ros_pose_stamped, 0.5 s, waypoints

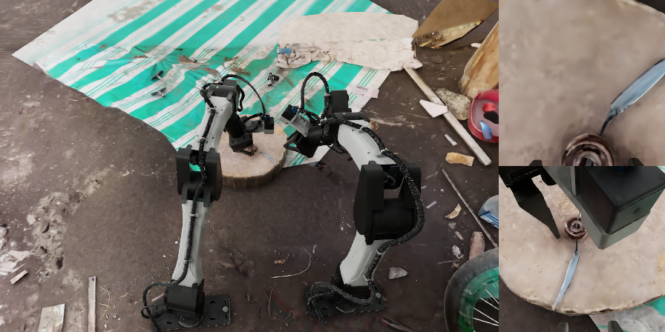R 420 -107 156, 38 63 -68, 85 -52 -1, 24. L 473 7 83, -3 -41 -91, -100 3 3, 52. Camera -128 44 878, 55 -3 -83, -8 -100 -2
right_pose: {position: {x: 0.4205, y: -0.1070, z: 0.1563}, orientation: {x: -0.801, y: -0.445, z: -0.346, w: 0.201}}
right_gripper: {position: 0.0245}
left_pose: {position: {x: 0.4732, y: 0.0067, z: 0.0834}, orientation: {x: 0.684, y: -0.699, z: 0.138, w: 0.160}}
left_gripper: {position: 0.0520}

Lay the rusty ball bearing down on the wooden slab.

right_gripper: {position: 0.0240}
left_pose: {position: {x: 0.4683, y: 0.0288, z: 0.1294}, orientation: {x: 0.703, y: -0.658, z: 0.191, w: 0.191}}
left_gripper: {position: 0.0518}
